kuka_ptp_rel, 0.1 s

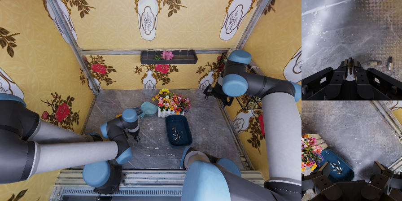R joints -205 -116 116 -89 -91 17, 329 -310 317, -1 -1 -100, -67 -74 1, 85. L joints -240 -107 154 -137 -90 179, 239 158 55, 1 0 -100, 86 51 1, 10. Camera -120 36 880, 64 2 -77, 1 -100 -2

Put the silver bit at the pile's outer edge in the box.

L: PTP_REL {A1 -0.44, A2 0.88, A3 -1.05, A4 0.18, A5 0.00, A6 -0.44}
L: GRIP(0.0)
